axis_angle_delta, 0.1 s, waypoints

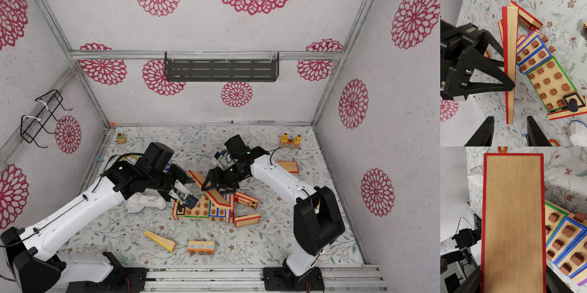R 259 -23 172, -11 71 -70, 18 -68 -71, 63. L 237 46 235, 29 -55 -78, -61 52 -59, 36. Camera -130 -65 890, 63 1 -77, 0 -100 -1

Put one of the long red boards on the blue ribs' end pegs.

right position: -1.7 0.8 2.2; rotation: 0.75 -0.33 0.57 8.0; gripper: 2.2
left position: 0.0 0.1 -0.1; rotation: 0.36 -0.62 -0.70 0.3; gripper: 3.6
